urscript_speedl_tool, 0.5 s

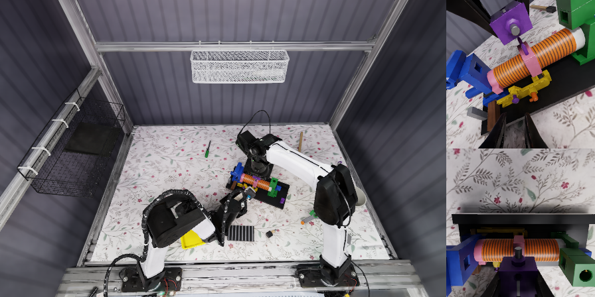R 145 757 482, 11 96 24, 92 -1 -40, 34. L 73 824 426, 42 34 84, 71 46 -54, 21. Camera 872, 0 78 63, 100 0 0

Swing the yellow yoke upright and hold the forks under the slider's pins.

speedl(in_tool([0.000, 0.000, 0.000, 0.00, 0.00, 0.00]), a=5) # right
rq_move(255) # right
speedl(in_tool([0.001, 0.004, 0.032, 0.00, 0.00, 0.00]), a=5) # left
rq_move(199) # left
